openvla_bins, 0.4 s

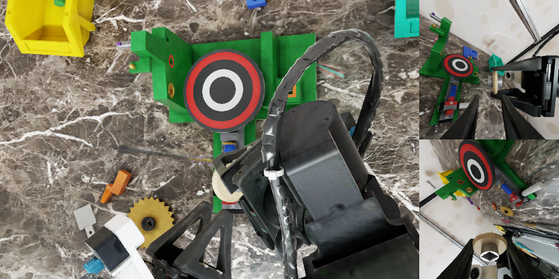R 29 44 520, -50 -13 86, 50 77 41, 51. L 3 88 528, 45 -88 18, 53 10 -84, 38. Camera 692, -32 -7 -95

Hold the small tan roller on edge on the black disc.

128 128 128 128 128 128 30 131 122 129 128 128 127 105
